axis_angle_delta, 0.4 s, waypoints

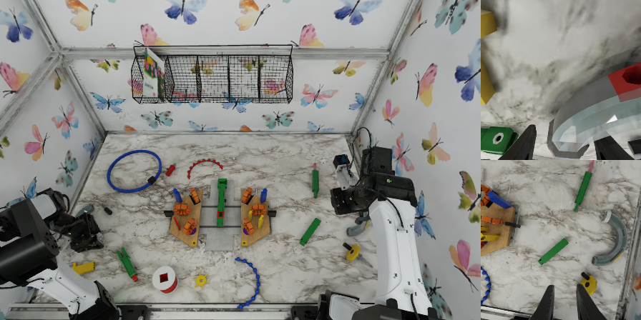R 256 -334 233, 42 8 -90, 18 -98 0, 25. L 232 416 26, 8 -26 -96, 87 49 -6, 58. Camera -122 -60 883, 63 0 -78, 0 -100 0

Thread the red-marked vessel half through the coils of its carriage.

right rotation: -0.18 -0.83 0.53 0.1; gripper: 2.6
left position: 0.0 0.1 -0.5; rotation: 0.83 0.40 -0.39 1.4; gripper: 5.9
